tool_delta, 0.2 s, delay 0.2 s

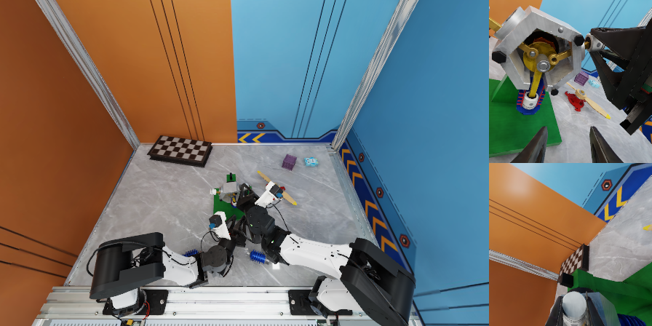R 0 591 377, -22 10 97, 50 86 3, 21. L -27 672 296, 37 5 93, 82 -48 -30, 43. Camera 796, -1 77 64, 100 1 0

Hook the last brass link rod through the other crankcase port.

R501502499499500500479 L500500500500500500501
